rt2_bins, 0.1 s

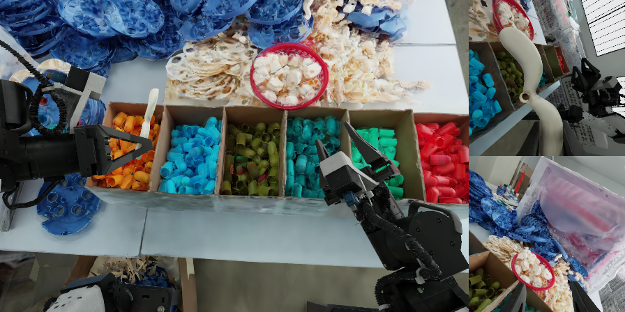R 280 -112 314, 88 48 6, 37 -74 56, 46. L 239 174 334, 36 -85 -39, -30 -50 81, 21. Camera 60 1 777, 36 7 -93, 9 -99 -4

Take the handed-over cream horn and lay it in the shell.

0 129 125 126 131 136 123 131 126 134 124 134 125 131 206
